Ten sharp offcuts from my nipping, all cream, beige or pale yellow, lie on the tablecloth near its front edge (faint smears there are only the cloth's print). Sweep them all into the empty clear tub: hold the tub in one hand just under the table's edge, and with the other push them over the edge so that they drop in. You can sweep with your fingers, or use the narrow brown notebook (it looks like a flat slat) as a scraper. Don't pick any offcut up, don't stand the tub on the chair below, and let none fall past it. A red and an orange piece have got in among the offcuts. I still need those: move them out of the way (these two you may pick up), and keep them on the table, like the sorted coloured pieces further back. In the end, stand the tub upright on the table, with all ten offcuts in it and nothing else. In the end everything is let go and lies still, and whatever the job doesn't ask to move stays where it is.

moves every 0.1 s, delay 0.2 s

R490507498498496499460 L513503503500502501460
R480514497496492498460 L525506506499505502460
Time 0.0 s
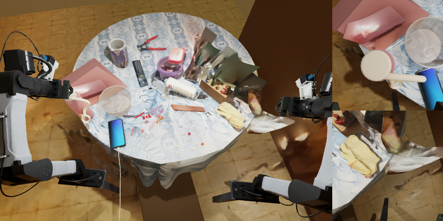C562 R618656331503588548600501492092 L394654349501586551600503494092

R471519495495489497460 L535507508499506502465
R469517493497489496473 L537508509500505502483
R469515493498489496485 L537509511499504502492
R480508495500494497500 L524507508
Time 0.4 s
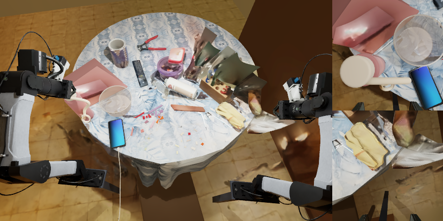C562 R610663330498591541600501503035 L404655351505587550599504485041

R480510496499494497500 L523508508500501502500
R477514496498493496500 L528509509501502503500
R471518495497490496500 L536513509500505503500
R481511497499494497500 L524511508499502503500
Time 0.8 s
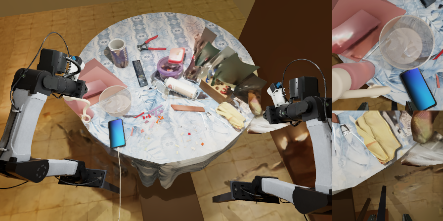C562 R603667329496593537599498514027 L413658353506587548598505479037

R481512497499494498500 L522514508499502503500
R478515497499493497500 L525517509500503503500
R472521495497491497500 L532522509499506503500
R481514497498494498500 L522518506499504503500
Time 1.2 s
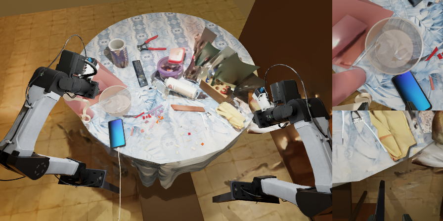C562 R594674327496595531597496526027 L424662356507588547596508472037

R482516498498494498500 L519521506499504503500
R478520499497493497500 L520524506500505503500
R473527497495491497500 L525532507499507503500
R481520499496494498500 L518525504499505503500
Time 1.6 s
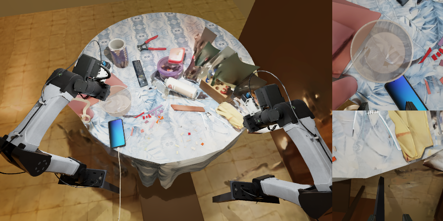C562 R585681325494596526592495539027 L434670358509588546592510463037

R482520499497495498500 L514527503499505504500
R478522499498493498500 L513529504500506503500
R473529497496491497500 L515538504499508504500
R482522498496494497500 L511530502498507504500
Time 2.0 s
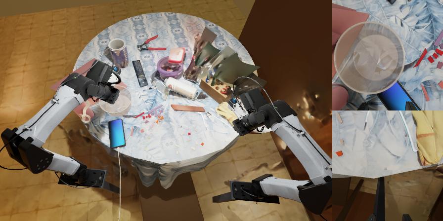C562 R577688324494598521587495548027 L441679360510589545590511458037

R483523498496494497500 L510531501498507504500
R480525499497493498500 L510532503500508503500
R475531497496491498500 L510541501499509504500
R483523497496494498500 L507532499498507504500
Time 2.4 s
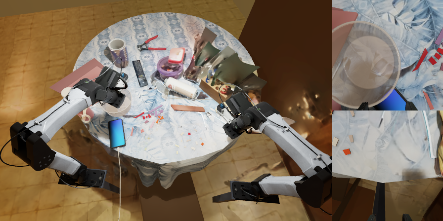C562 R570697323496599515582495557027 L444690361511589543587513452037

R482523496496493498500 L506525498498506503500
R478526497497491498500 L507519501500506501500
R474534495495489498500 L508522500500506501500
R484525496496492498500 L506518498499505502500
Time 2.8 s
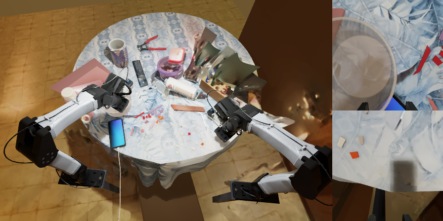C562 R564706322497599510577495564027 L446700362511590542583515447037

R484522496496492499500 L504510498498504502500
R482521498497492499500 L504503500
R481524497496491499500 L504500500
R483522496496492499500 L504499500
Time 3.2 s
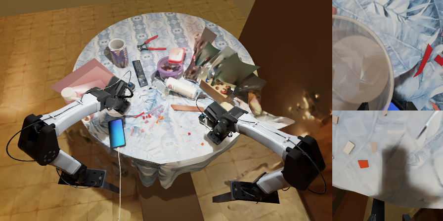C562 R559713321500600506571496570027 L447705362510591541581516444037

R485516497497493500500 L504499500
R487513497497494500500 L503499500
R488510498498495501500 L503499501
R488508500499495502500 L502498501
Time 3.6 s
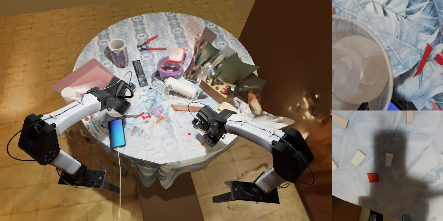C562 R555721320502600502566497575027 L447705362510591541581516443037

R488507501499496502500 L502498501
R489507500498496501500 L502497501
R488507500498496501500 L502497502
R487505501500496502500 L501497502
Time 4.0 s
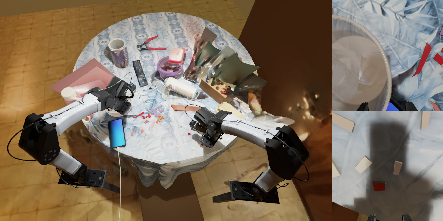C562 R553725319503600500562498578027 L447706361510591540580516442037

R488501503501497503500 L501497502
R490498504501498503500 L501497502
R492498504500499503500 L500498501
R491498504500499503500
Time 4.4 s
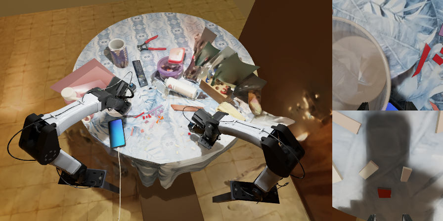C562 R552727318504600498561499580027 L448705362511591540580516442037

R492498504
R492497504
R493497504
R496498503
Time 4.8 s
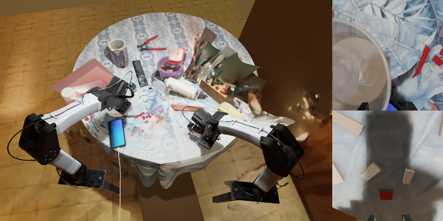C562 R551727318503600498560500580027 L448705362511591541580516442037

R498499501
hold
hold
R497504501
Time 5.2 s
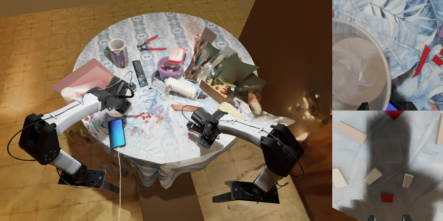C562 R550726319502600498560500580027 L448705362511591541580516442037

R496507501
R495509500
R498506499
R499506499
R499507500
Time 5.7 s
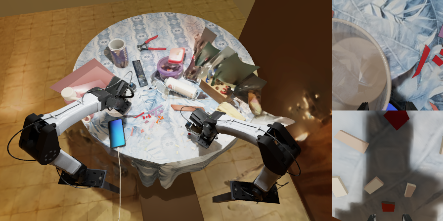C562 R548728320501600498559500581027 L448705362511591541580516442037

R500507498
R502508497
R502508497
R504508496
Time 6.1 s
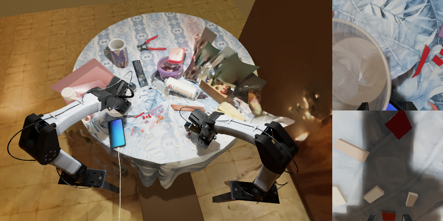C562 R547730321501600499559500581027 L448705362511591541580516442037

R505506495
R506505494
R506505494
R506505494
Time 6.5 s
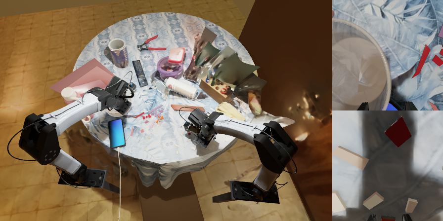C562 R547731321500600500559500581027 L448705362511591541580516442037

R506505494
R506505494
R505504495
R503502497
R501501499
R501501499
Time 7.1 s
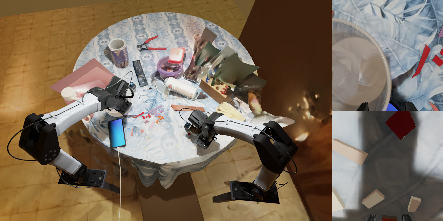C562 R548732320501600499559500581027 L448705362511591541580516442037

R502500499
R502500499
R501500499500500499480
R501500499500500499480
R501500499500500499492
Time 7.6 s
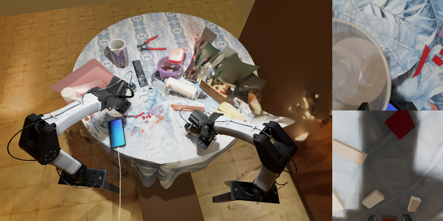C562 R548732320501600499560500580027 L448705362511591541580516442037

hold
R502500499500500499495
R502500499500500499495
R502489499
R501477499
R492467507502499502490
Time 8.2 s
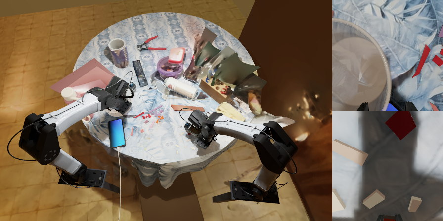C562 R548732320502600498560500580012 L448705362511591541580516442037

R478458519506498507490
R464464530508496510490
R459475533507494510490
R458487532506493508490
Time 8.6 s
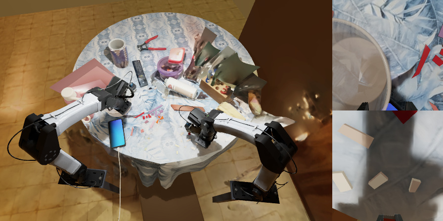C562 R547726320504600496559501580012 L448705362511591541580516442037

R461497529503492506490
R461497528503491506490
R459494530503491507490
R458493529504491507490
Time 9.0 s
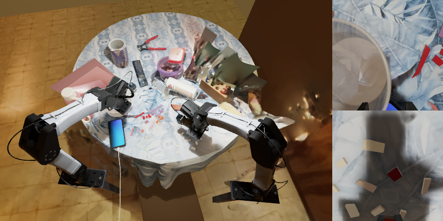C562 R536723330498600501556500583012 L448705362511591541580516442037

R458494529504490507490
R459495528503490507490
R459495529503491507490
R459495529503491507490
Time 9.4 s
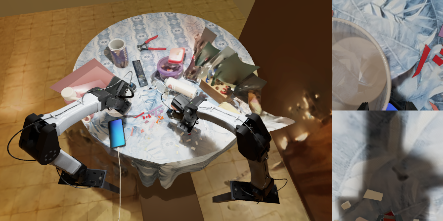C562 R524724339493600504550500587012 L448705362511591540580516442037

R459495529504491508490
R461497526504491507490
R467498522503491506490
R471499518503492506490
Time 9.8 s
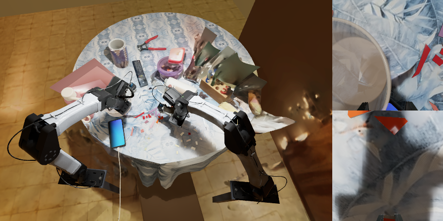C562 R514725347489599505545500590012 L448705362511591540580516442037

R478498514502494505490
R485501509502495504490
R490503506502496504490
R492505504501497503490
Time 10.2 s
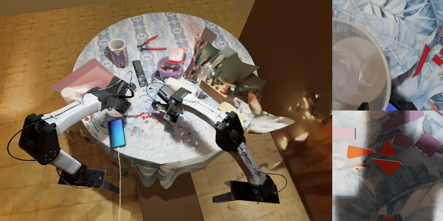C562 R505727353485599506539500592012 L448705362511591540580516442037

R494508502500497502490
R496510501500497501490
R496511501500497502490
R497511500
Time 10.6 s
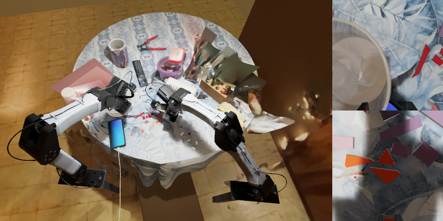C562 R504728354483598507539500592012 L448705362511591540580516442037

R498510499
R497506500
R497504500
R497502501
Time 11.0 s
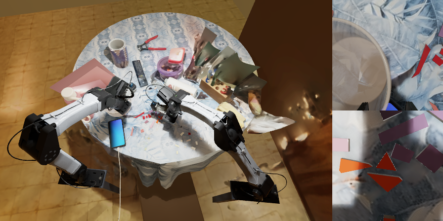C562 R504731354483598507538500592012 L448705362511591540580516442037

R497502501
R497502500
R497502501
R498502500
hold
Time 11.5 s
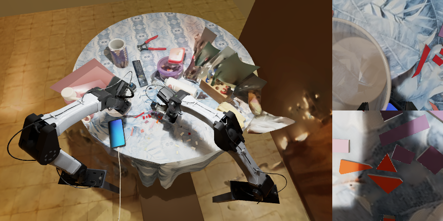C562 R503731354482598507538500593012 L448705362511591540580516442037

hold
hold
hold
R500501501500500500515
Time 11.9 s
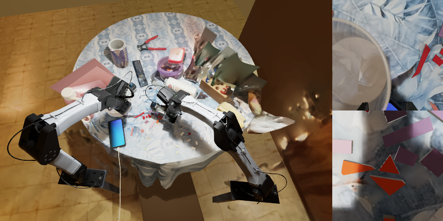C562 R503731354482598507536500593012 L448705362511591540580516442037

R500501501500501500515
R500501501500501500512
hold
hold
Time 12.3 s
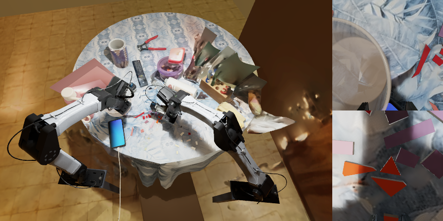C562 R503732354481598506536501593025 L448705362511591540580516442037

hold
R501487501
R501473501
R508464497501496498500
R513459495503492498500
R523467488503487496500
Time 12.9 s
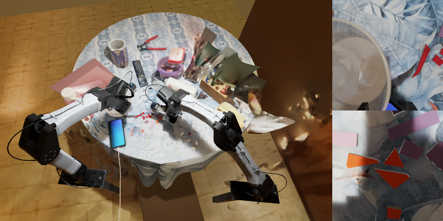C562 R504730352484599504536502593026 L448705362511591540580516442037

R531467484504483496500
R526467487505485497500
R526470488505483497500
R530475486505481496500
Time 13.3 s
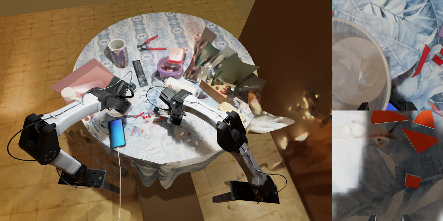C562 R511728346491600497525505597026 L448705362511591540580516442037

R527477488505484497500
R525477490505484497500
R523478493505485498500
R523480493505486498500
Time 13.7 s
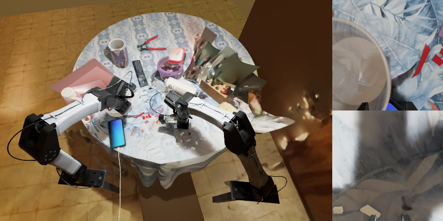C562 R520727339498600495508505600026 L448705362511591540580516442037

R519480495505488498500
R516482498505492500500
R512484500505495501500
R510486501505498502500
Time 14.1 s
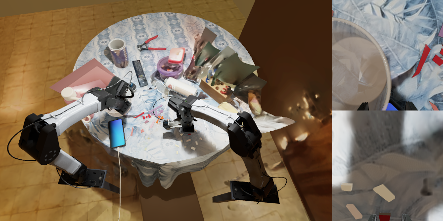C562 R526727336503600494497506600026 L448705362511591540580516442037

R509486502505499502500
R509485502505499502500
R509484502505500502500
R509484503505500502500
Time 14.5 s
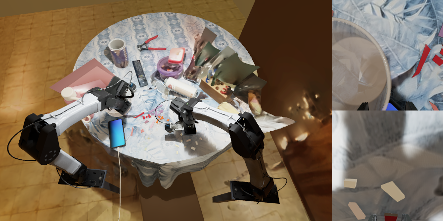C562 R529729334504600494492506600026 L448705362511591540580516442037

R507483504505500503500
R505482506505500503500
R504480506505500502500
R504481506504501502500
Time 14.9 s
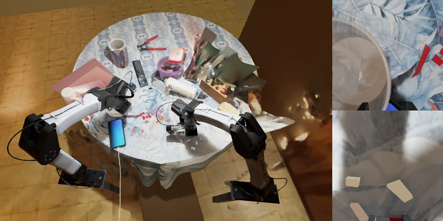C562 R530731332504600495492506599026 L448705362511591540580516442037

R503480506504501502500
R503480506505501502500
R503483505504500502500
R503489502
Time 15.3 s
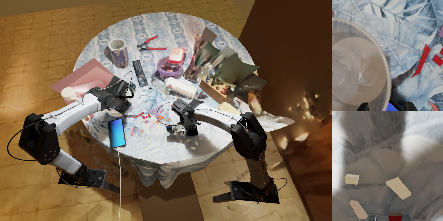C562 R530729333503600496492504600026 L448705362511591540580516442037

R503497500
R502502499
R501502499
R501502499
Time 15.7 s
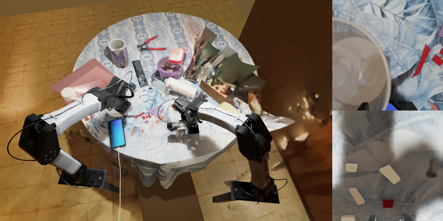C562 R531725334501600499492501600026 L448705362511591540580516442037

R501502499
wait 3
R501506500
R502509499
R504512499
R501508501
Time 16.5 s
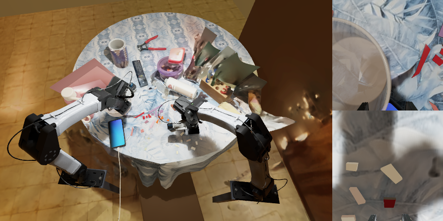C562 R531726334502600499492501600026 L448705362511591540580516442037

R500507502
R498508502
R499508501
R499509501
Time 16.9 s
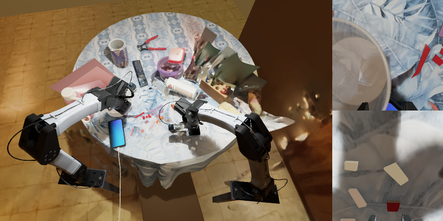C562 R533728333503600498492502600026 L448705362511591540580516442037

R498510501
R498509502
R499508501
R499507501
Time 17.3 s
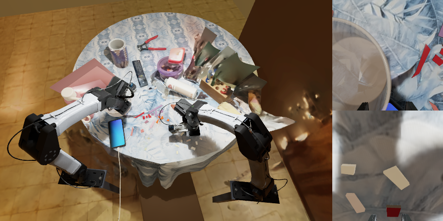C562 R533730333502600499492501600026 L448705362511591540580516442037

R499507501
R499506501
R499506501
R499506501
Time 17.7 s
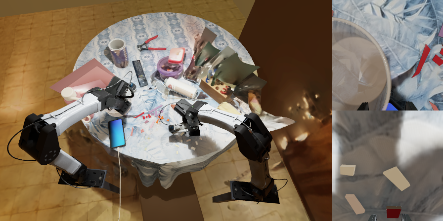C562 R533730333502600499492501600026 L448705362511591540580516442037

R500506500
R500505500
R500503500
hold
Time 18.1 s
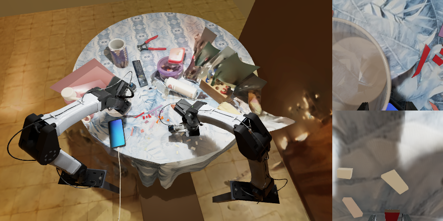C562 R532731334502600499492501600026 L448705362511591540580516442037

hold
hold
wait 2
R499500500500500500481
R499500500500500500481
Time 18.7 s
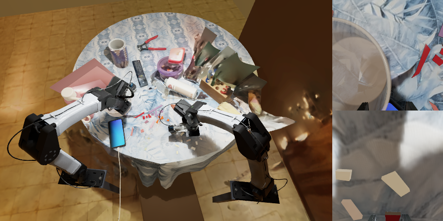C562 R532732334502600499492502600026 L448705362511591540580516442037

R499500500500500500492
R500500500500500500495
R499500500500500500495
R499500500500500500495
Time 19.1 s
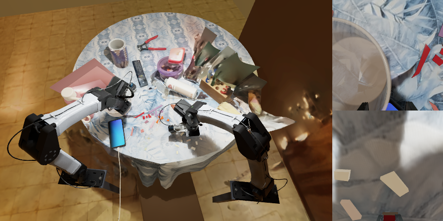C562 R532732334502600499492501600012 L448705362511591540580516442037

R500488500
R499477500
R490467504501501503490
R479461510503502506490
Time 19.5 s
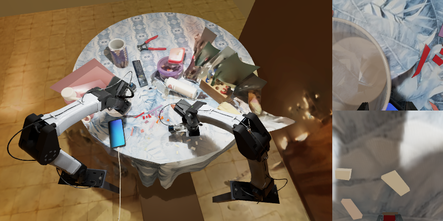C562 R533731333503600498492503600012 L448705362511591540580516442037

R466470513503504509490
R457483512502505511490
R455495509499506511490
R453499505497506510490
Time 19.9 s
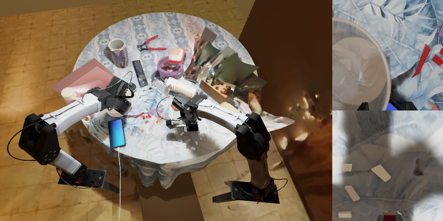C562 R528722338499600501493499600012 L448705362511591540580516442037

R451497505498506511490
R450494506498506512490
R454496504498506511490
R460497503498506510490
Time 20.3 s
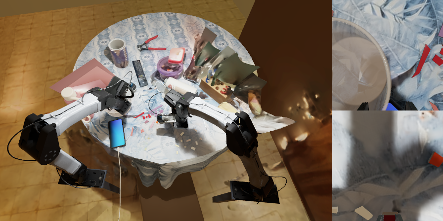C562 R514724343490600501498499600012 L448705362511591540580516442037

R467498500498505509490
R473497499498504507490
R480499498499503506490
R485501497499502505490
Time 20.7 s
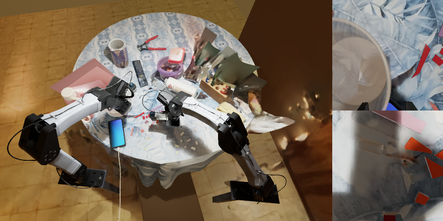C562 R504726345483599500503500600012 L448705362511591540580516442037

R489503496499501504490
R492506494
R494509492
R496511491
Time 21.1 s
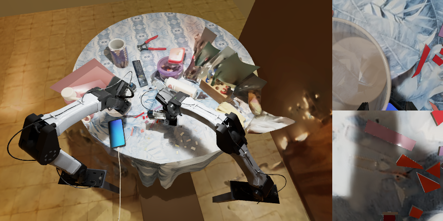C562 R501727347479598502505499600012 L448705362511591540580516442037

R497511491
R497510491
R496507491
R496505491
